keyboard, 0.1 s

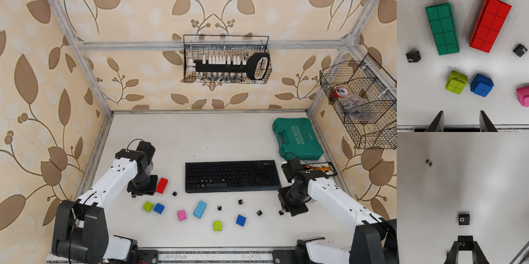R 332 847 295, 0 100 -1, 27 -1 -96, 14. L -209 801 341, 0 100 -2, 100 0 -1, 36. Camera 905, -1 78 63, 100 1 0

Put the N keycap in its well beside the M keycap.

R> a2 r1 w1 q1 x14 L> x1
